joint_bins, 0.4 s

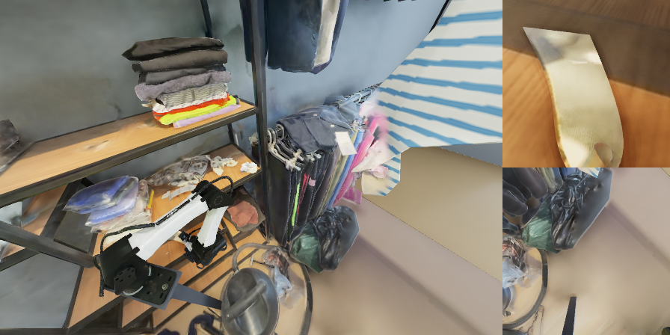R joints -13 76 98 -84 -6 -12, 271 -445 599, 47 0 -88, 1 -100 1, 94. L joints -28 184 51 31 -63 -103, 184 472 25, 33 83 -44, 93 -37 0, 27. Camera -4 25 768, 71 23 -67, 21 -97 -11

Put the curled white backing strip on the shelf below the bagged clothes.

128 128 128 128 128 128 255 128 127 127 129 129 129 168
